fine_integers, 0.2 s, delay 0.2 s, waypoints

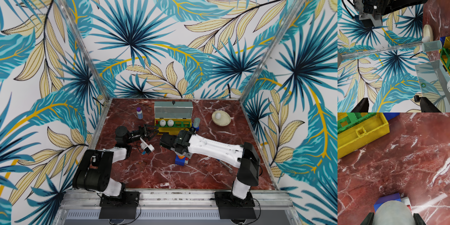R 230 -48 154, 44 -23 -87, -50 -87 -2, 44. L 303 114 215, 30 -95 4, 18 2 -98, 58. Camera -106 55 889, 62 -1 -78, 0 -100 1
22958,-4764,15394,28278,-7576,7584,4365,30313,11446,21505,-1256,19585,-19818,5832

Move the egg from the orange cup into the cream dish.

26177,-8548,15364,29046,-5304,7764,4046,31808,11752,21237,-4168,18894,-20155,5858
